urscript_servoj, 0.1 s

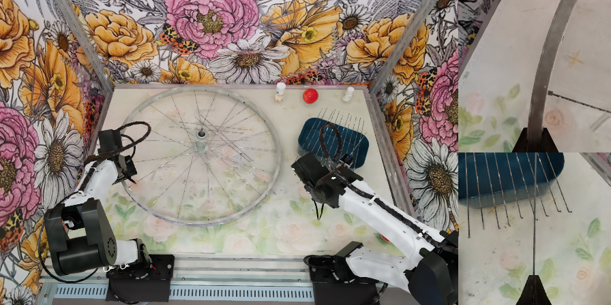R joints 35 68 47 -59 33 71, 224 -261 132, 43 -37 -82, -64 -77 1, 1. L joints 13 80 46 -34 -13 -12, 284 410 84, 31 30 -90, 48 -87 -12, 12. Camera -124 29 928, 51 1 -86, 2 -100 -1
servoj([0.6026, 1.1802, 0.8162, -1.0251, 0.5706, 1.2386]) # right
rq_move(252) # right
servoj([0.2243, 1.3893, 0.8056, -0.5975, -0.2227, -0.2057]) # left
rq_move(221) # left

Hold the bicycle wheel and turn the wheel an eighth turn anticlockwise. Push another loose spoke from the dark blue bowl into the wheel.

servoj([0.6321, 1.1871, 0.8194, -1.0250, 0.5640, 1.2419]) # right
rq_move(255) # right
rq_move(234) # left
